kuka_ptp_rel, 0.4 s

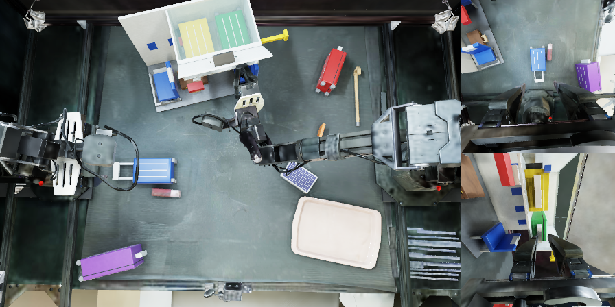R joints -1 27 16 -100 79 46, 213 -11 178, 97 26 0, 0 -1 100, 20. L joints -10 -42 40 4 75 -12, -17 278 205, 1 -30 -95, -100 -1 0, 62. Camera -112 0 867, 17 1 -99, 1 -100 -1

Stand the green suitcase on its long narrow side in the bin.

R: PTP_REL {A1 0.05, A2 0.05, A3 -0.03, A4 0.02, A5 0.02, A6 -0.03}
R: GRIP(18.6)
